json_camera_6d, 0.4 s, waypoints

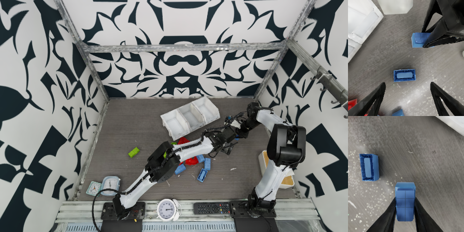R 368 114 947, -28 51 81, 49 -65 58, 31. L 264 154 890, 36 13 92, 84 38 -38, 89. Camera 884, -1 -61 -79
{"right": {"position": [0.368, 0.114, 0.947], "rotation": [-0.823, -0.564, 0.070, 0.493, -0.647, 0.582], "gripper": 0.031}, "left": {"position": [0.264, 0.154, 0.890], "rotation": [0.399, -0.916, -0.031, 0.843, 0.380, -0.380], "gripper": 0.089}}

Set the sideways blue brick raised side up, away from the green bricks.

{"right": {"position": [0.382, 0.111, 0.951], "rotation": [-0.844, -0.528, 0.091, 0.489, -0.688, 0.537], "gripper": 0.020}, "left": {"position": [0.261, 0.162, 0.896], "rotation": [0.412, -0.911, -0.015, 0.851, 0.390, -0.351], "gripper": 0.089}}
